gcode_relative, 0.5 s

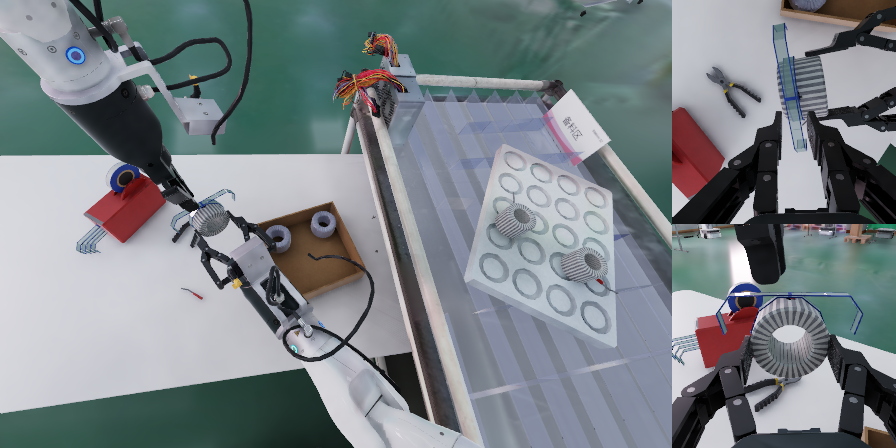R 424 124 194, 79 60 -11, 61 -80 1, 62. L 440 156 252, 3 -14 -99, -89 -46 4, 21. Camera 147 -4 717, 46 -18 -87, -9 -98 15

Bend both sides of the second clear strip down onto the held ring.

T1 G91 G1 X0.0 Y0.0 Z0.0 A0.0 B0.0 C0.0 S44.5
T2 G91 G1 X8.7 Y-11.3 Z-3.5 A6.2 B1.1 C-7.3 S22.1
